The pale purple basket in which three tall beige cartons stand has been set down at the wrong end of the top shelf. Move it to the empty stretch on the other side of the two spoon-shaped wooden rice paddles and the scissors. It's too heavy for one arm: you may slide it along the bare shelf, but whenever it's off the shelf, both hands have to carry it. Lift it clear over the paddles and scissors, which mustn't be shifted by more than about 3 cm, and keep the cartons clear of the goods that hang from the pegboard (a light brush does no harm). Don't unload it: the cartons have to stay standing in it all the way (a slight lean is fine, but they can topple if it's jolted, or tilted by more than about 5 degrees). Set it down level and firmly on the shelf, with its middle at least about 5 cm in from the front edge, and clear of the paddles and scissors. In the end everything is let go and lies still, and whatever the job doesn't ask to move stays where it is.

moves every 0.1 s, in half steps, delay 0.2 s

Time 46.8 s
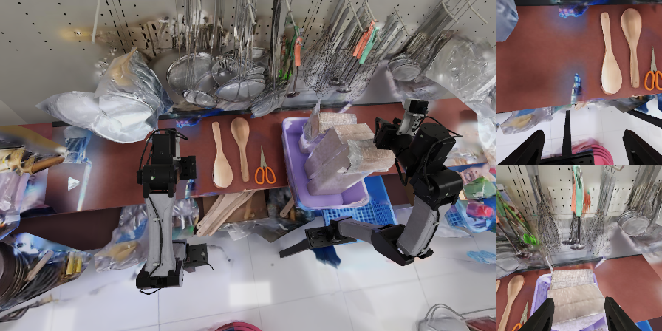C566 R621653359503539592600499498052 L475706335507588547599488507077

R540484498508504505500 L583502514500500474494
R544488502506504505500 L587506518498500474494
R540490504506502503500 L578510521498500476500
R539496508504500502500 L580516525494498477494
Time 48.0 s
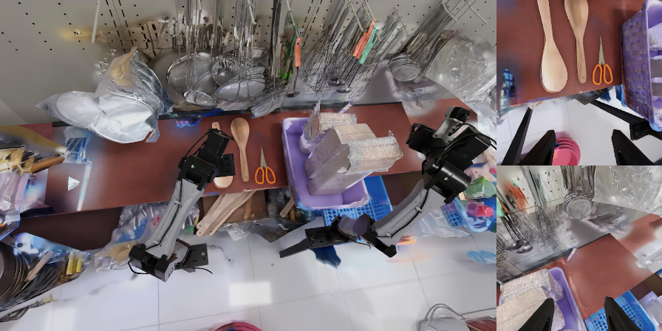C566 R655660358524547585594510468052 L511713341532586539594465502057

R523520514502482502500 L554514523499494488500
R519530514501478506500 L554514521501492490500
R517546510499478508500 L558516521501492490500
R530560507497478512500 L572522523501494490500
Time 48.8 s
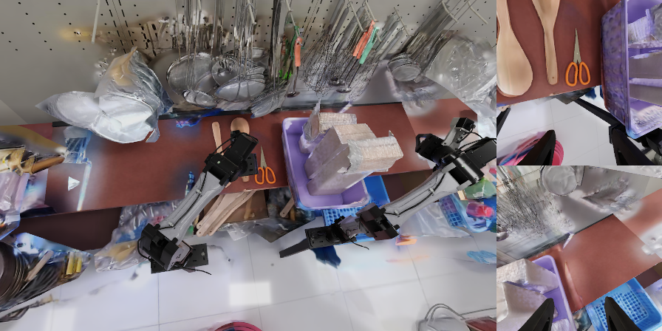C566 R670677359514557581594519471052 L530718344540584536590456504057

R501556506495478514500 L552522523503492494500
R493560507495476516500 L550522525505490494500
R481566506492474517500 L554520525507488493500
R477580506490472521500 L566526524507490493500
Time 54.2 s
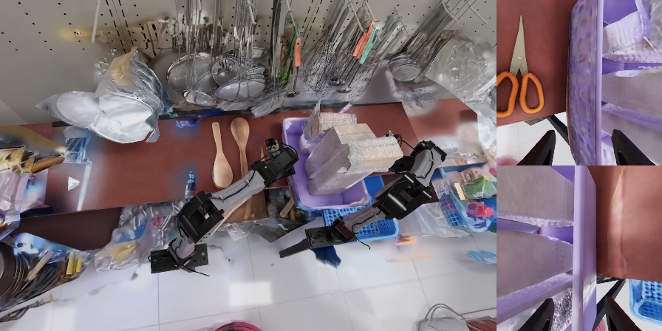C566 R654738366445576535582556509052 L569741355544577545583445512057

R492496499 L502496502
R492496497499500506500 L509496509
R494496497499502506500 L519498516
R494496497 L526496520500502498500
R494496497 L526496520
R494496497 L517494514
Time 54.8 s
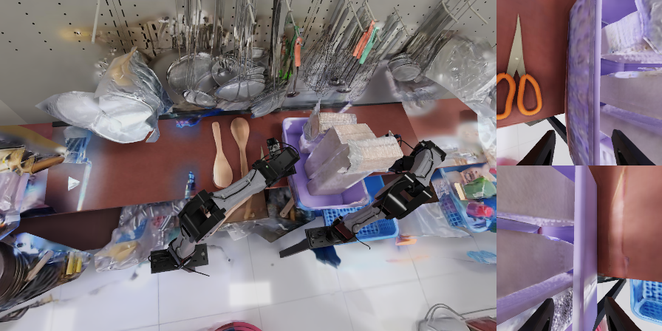C566 R654738366445576535582556509052 L570741356544577545583445512057

R494496497 L509498507
R486508505499502506500 L507506509
R479522510499502506500 L513514513
R472534518 L520522518
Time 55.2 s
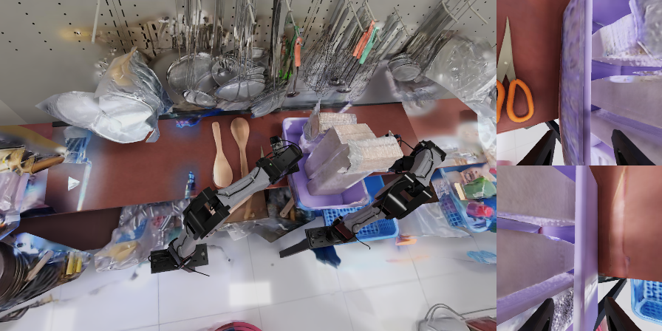C566 R653738365444575535582557509052 L573742358545577546583445512057

R475538530504502500500 L524526522
R483534535508504497500 L524522524
R491530535511506493500 L524516522
R497520532511506493500 L520506518502502496500
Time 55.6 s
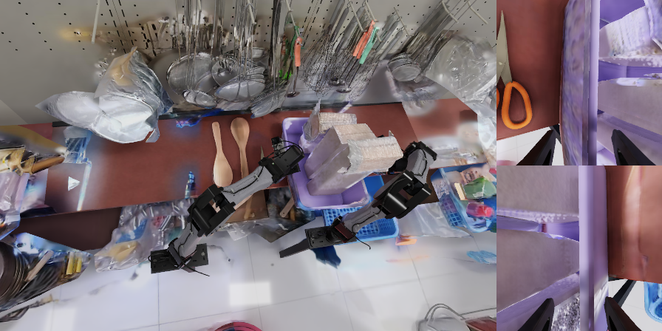C566 R647743365439573531578562506052 L575747360544578544584446512057

R501510530513504491500 L517498516504502496500
R508500527513502491500 L511492513
R508496521513502491500 L509490511
R508492519513500491500 L507490509
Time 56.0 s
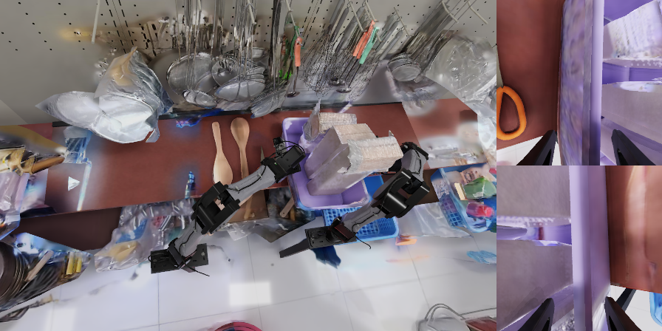C566 R645748367439573531577563503052 L578750362544578544584446512057

R507492517513500493500 L505492507
R507492515511500493460 L503494506502502498460
R507492515511500493460 L503494506502502498460
R507492515511500493469 L503494506500502498464
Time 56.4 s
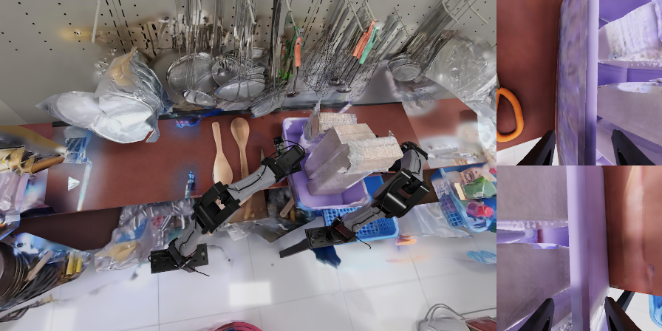C566 R645748368440573532578563503042 L578750362544578545583446512047

R497486514510500499480 L507492507502504496478
R497486514510500499480 L507492507502504496478
R497486512510500499480 L507492507502504496478
R497482514512500499490 L509482507503504494490
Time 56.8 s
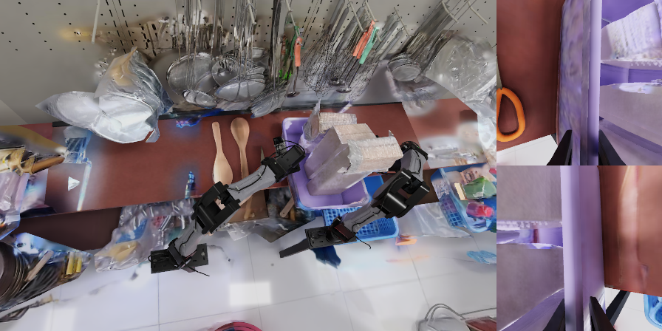C566 R646749368442575532580560504022 L578750362543578545583446512023

R497478516512500499490 L511474507505504492490
R497476516514500499490 L515466509505504490490
R497474516514500499490 L515462509507504489490
R494470518514500499490 L517456510507506489490
R494468518516500499490 L519450510509506487490
R494466518516500499490 L521444510509506485490
R494464518516500499490 L521442512509506485490
R494464518516500499490 L521442512509506485490
R494464518516500499490 L521442512509506485490
R494466518516500499490 L521442512509506485490
R494464518516500499490 L521442512509506485490
R494466518516500499490 L521444512511504485490
R494466518516502499490 L521444512511504485490
R494466518516502499490 L521444512511504485490
R494466518516502499490 L521444512511504485490
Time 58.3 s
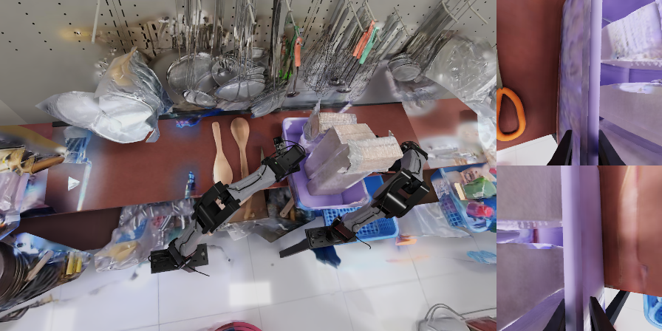C566 R646749368442575532580560504022 L578750362543578545584447513023

R494466518516502499490 L521444512512504483490
R494466518516502499490 L521444512512504483490
R494466518516502501490 L519444512511504485490
R494466518516502503490 L519444512511504485490
R494466518516502503490 L519444512511504485490
R491464515516500503490 L516428524516498481490
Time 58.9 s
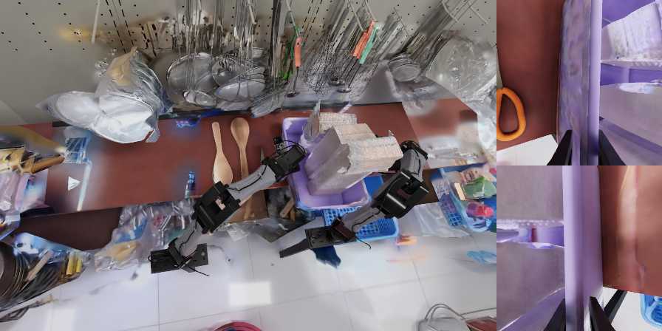C566 R646749368443576531581558505021 L578750363543578545584447513023

R487460513516498503490 L511414533520494480490
R487460513516498503490 L511414535520492480490
R487460513516498503490 L511414533520494480490
R487460513516498503490 L513414533520494480490
R487460513516498503490 L513414531520494478490
R489460513516498505490 L513414531520494478490
R489460513516500505490 L513414531520494478490
R489460513516500505490 L513414531520494478490
R489460513516500505490 L513414531520494478490
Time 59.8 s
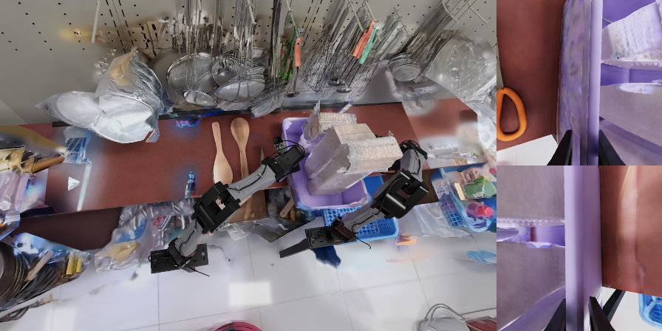C566 R646749368444577531582557506021 L577750363543578545584447513022

R489460513516500505490 L515414532520494478490
R489460513516500505490 L513414531520494478490
R489460513516500505490 L513416531520494480490
R489462513516500505490 L515416532520494480490
R489462513515500507490 L515416530520494478490
R502466518516502503490 L509420531520492482490
R512470521518502500490 L505424533518492484490
R518470524520504496490 L501426532518490484490
R524470526521504494490 L497428534517490486490
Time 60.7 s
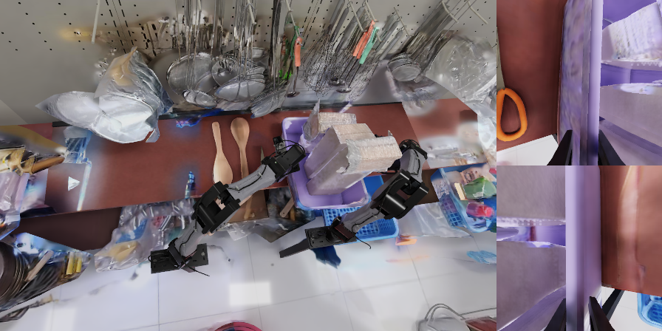C566 R646748368444577531582557507021 L577750363543579545584447513022

R526472528521502492490 L495432534517490488490
R531472531523504488490 L493434534517488488490
R537474533523504486490 L489436535517488489490
R543474534526504484490 L487438535517488491490
R543474534526504484490 L487438535517488491490
R543474534526504484490 L487438535517488491490
R543474534526504484490 L487438535517488491490
R543474534526504484490 L487438535517488491490
R543474534526504484490 L487438535517488491490
R543474534526504484490 L487438535517488489490
R543474534526504484490 L487438535517488491490
R543474534526504484490 L487438535517488491490
R543474536526504484490 L487438535517488491490
R538472528521504486490 L483428535517486491490
R532468521517504488490 L481420532517486491490
R527464516513504487490 L473412530517484493490
R523460512511504489490 L469408527514484495490
R523460512509504489490 L467410527516484495490
R519458510509502491490 L464404525516482495490
R515458509507502491490 L460402522516482495490
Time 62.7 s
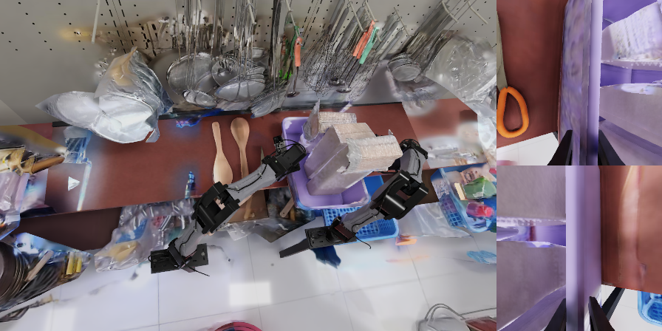C566 R646747368445577530582556506020 L577749362542580544585448513022

R513458507507502493490 L458400522516482495490
R513460507509502493490 L458400522516482495490
R515464507511504495490 L460402522519482494490
R515468507511504495490 L460404524519482494490
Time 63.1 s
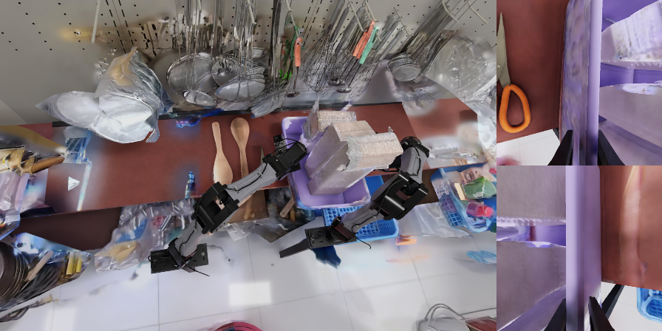C566 R645744368445579529583555506020 L576747362541581543585449515021

R517470510511504495490 L462406525519482494490
R517472510511504495490 L462408525519482494490
R517472512511504495490 L461408527519482494490
R517472512511504495490 L461410527521482492490
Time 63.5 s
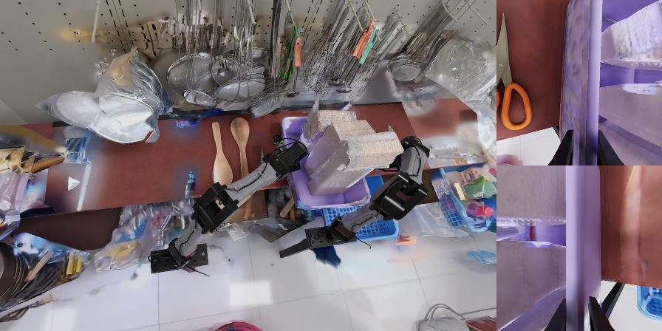C566 R645744368445579529583555506020 L576746362540581543585450515021

R519472512511504495490 L461410527521482492490
R519472512511504493490 L463410527521482492490
R517466514512504495490 L460404524521484494490
R515462513514504495490 L456398522520484496490
R505452516516502495490 L441402511518484498490
R496442518520502496490 L424406501518484502490
R469444511520502500490 L411402490518488502490
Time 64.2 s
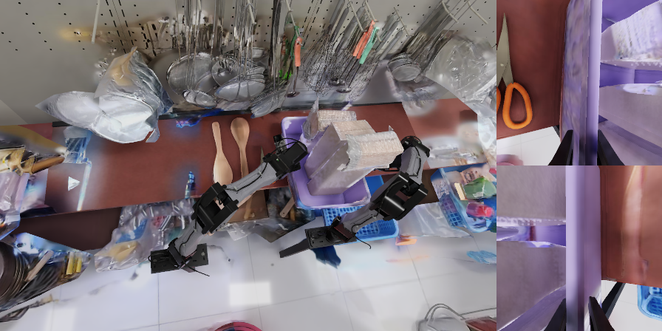C566 R645744368445579529583555506020 L576746362540581543585450515021

R449450507520502506490 L401404481518490502490
R457464508519504508490 L411414484518492504490
R453476514522504504490 L405424481518494500490
R450482520526504498490 L401432481518494496490
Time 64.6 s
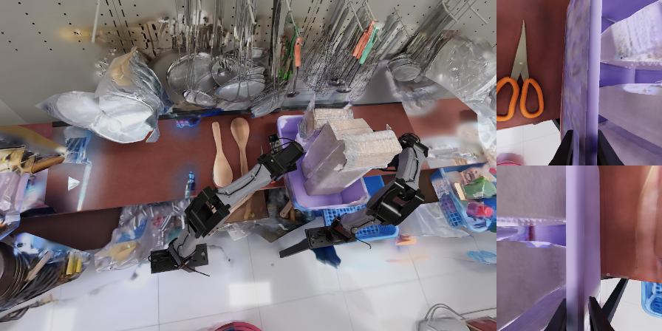C566 R638738365445579529583555508020 L569740358538581544586451516021

R446486519527504494490 L394444474517494493490
R452486522527506490490 L394446472517494491490
R473486530529506489490 L417448482517496491490
R481490532529508487490 L423456481515496491490
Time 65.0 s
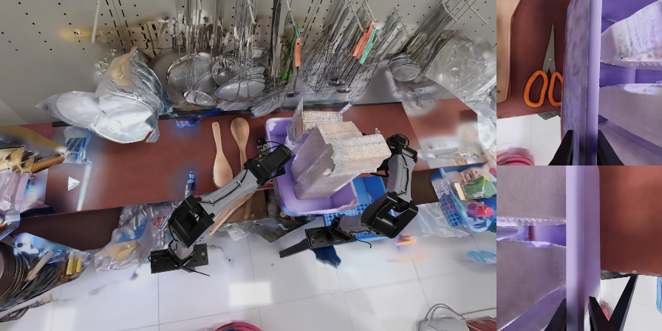C566 R627737361444578528582556509020 L558738353536582544586453517021

R481492534530508485490 L422464477513496493490
R484494539530508485490 L424470475513496493490
R480488542533510485490 L421470469511496493490
R476482548537510485490 L417472466511496495490
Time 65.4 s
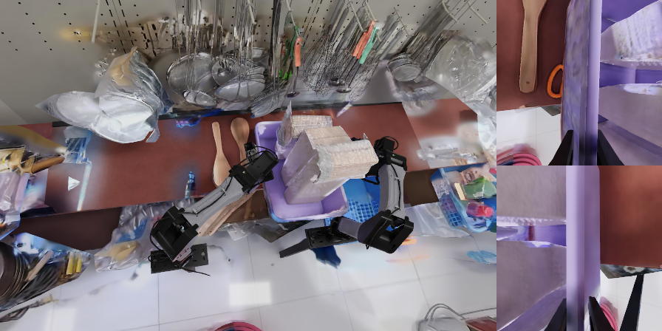C566 R614736354444578527582556509020 L546737346536582544586452517021

R477480556539510486490 L421476469508496497490
R470470564543512488490 L418476471508496497490
R463462573549514488490 L418478474511496495490
R467458581551516491490 L424482479511496495490
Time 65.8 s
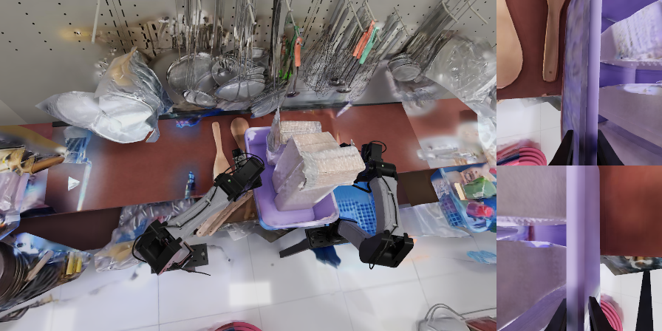C566 R606736348444579526583556509020 L537738340537582543586452518021

R460454587553520493490 L423474483513496493490
R452448590557522495490 L424468491515496489490
R457446597559524495490 L432466498517496489490
R451448598556528497490 L430462500519496488490
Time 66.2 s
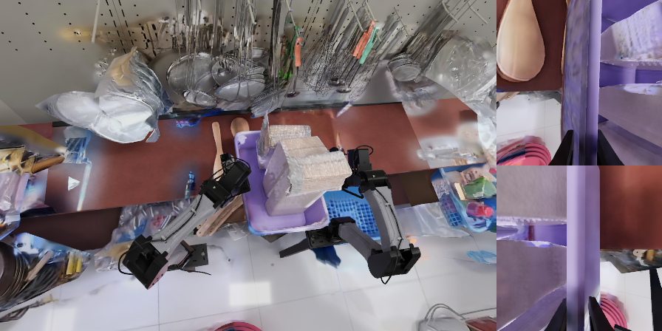C566 R596736343445579526583555508020 L527738335537583543586452518021

R443448597556530497490 L427458505521496486490
R455450602556532497490 L439458511521496486490
R450444604556532497490 L432454514523494486490
R444438603557532495490 L426452521524490484490
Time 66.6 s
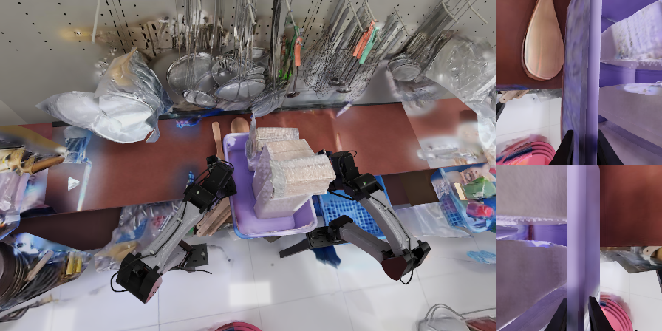C566 R583736339445579526583555508020 L514738332538582542586452517021

R450438606555532495490 L432454522524490484490
R444438607555532495490 L428458520522492484490
R440436605555534497490 L428460522522494484490
R452436608555534497490 L440462525522494484490
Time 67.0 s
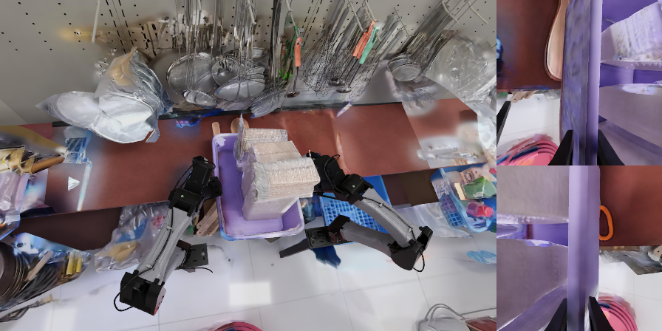C566 R572737337446580527584554508020 L503737331539582542586451516021

R448440608555534497490 L435456530522494484490
R444442605553534497490 L432448538522496482490
R450444606553534497490 L440446541522496482490
R446446610553534497490 L436446546522498482490
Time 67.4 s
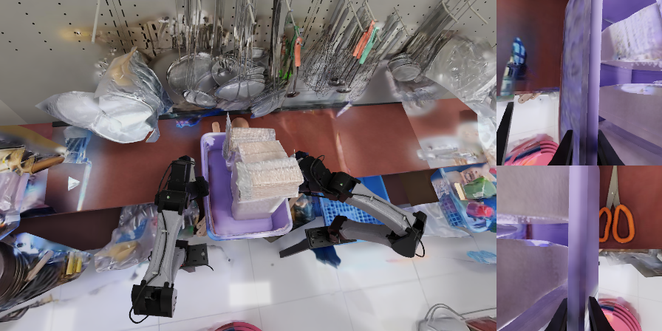C566 R563736337446580527584554509020 L494737330540581543585449516021

R442446611553532497490 L431444548524498478490
R450446610553532497490 L442444547524498476490
R446448614553530497490 L437442549526496474490
R444450611553530497490 L435442550525496470490
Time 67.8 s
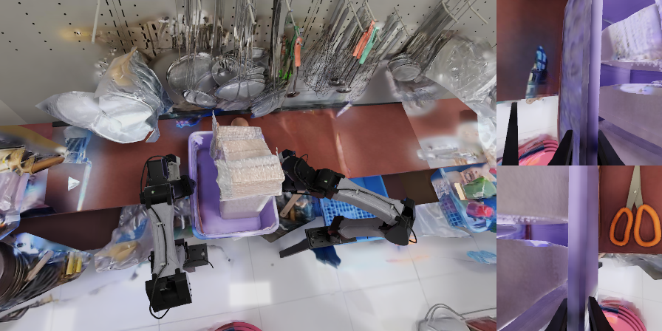C566 R549736338447580528585552509020 L480737332542580543584448516022

R452450610551530495490 L443442549525496470490
R446450612551528497490 L439442551527494468490
R444450609551528497490 L438442547527492466490
R450448606551526497490 L446442545527492464490
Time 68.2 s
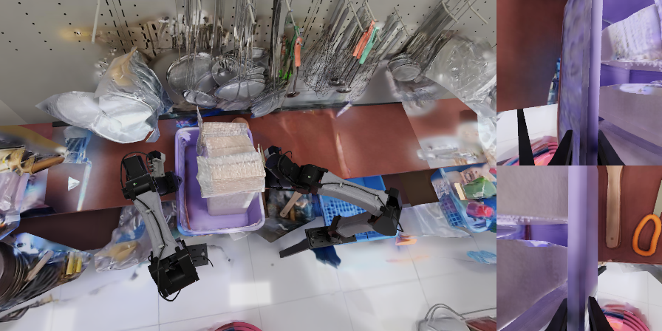C566 R539736340448580529585552509019 L470737334542579544583447516022

R446448608551526497490 L440442545528490462490
R444446607548526498490 L438442543528488462490
R452446604548526498490 L446442539528488462490
R450444604548526498490 L444444537530486463490
